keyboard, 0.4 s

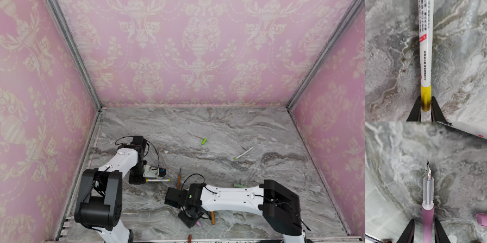R 52 878 212, -1 100 1, 69 0 72, 23. L -171 868 365, 0 100 0, 1 0 -100, 11. Camera 891, 1 78 63, 100 -2 0

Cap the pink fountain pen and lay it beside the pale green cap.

R> r12 x22 L> r1 z18
